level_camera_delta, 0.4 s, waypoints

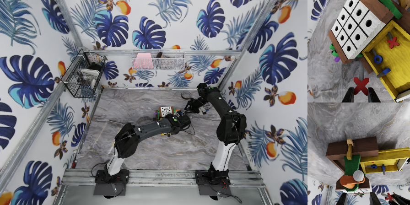R 235 750 533, -53 84 6, -13 0 -99, 29. L 77 758 450, -21 70 68, 63 63 -46, 19. Camera 907, 0 78 63, 100 0 0

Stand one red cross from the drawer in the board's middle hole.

R500499500500500500502 L496478510491532530489
